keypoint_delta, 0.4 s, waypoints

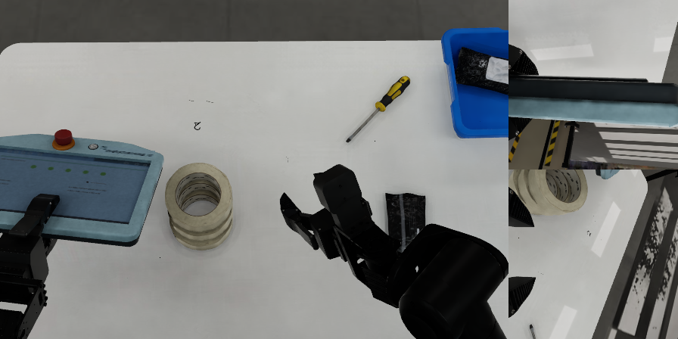R 77 953 302, -40 65 64, 85 -1 53, 54. L -315 948 272, 10 55 83, 6 -84 55, 28. Camera 1154, 0 94 33, 100 0 0

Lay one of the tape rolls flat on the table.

R461505523499511479483510486 L478470527493580444495525466
